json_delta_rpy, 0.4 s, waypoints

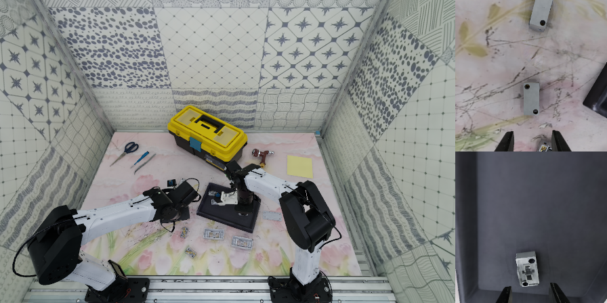R 275 -127 47, -1 -2 -100, 99 -14 -1, 30. L 248 131 73, 37 7 -93, 19 -98 0, 32. Camera -109 -63 886, 63 0 -77, 0 -100 0

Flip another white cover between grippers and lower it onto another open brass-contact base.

{"right": {"position": {"x": -2.8, "y": -1.0, "z": 11.1}, "rotation": {"roll": 0.4, "pitch": -0.1, "yaw": -21.2}}, "left": {"position": {"x": -0.1, "y": 0.0, "z": 0.0}, "rotation": {"roll": 0.4, "pitch": -0.5, "yaw": 0.2}}}
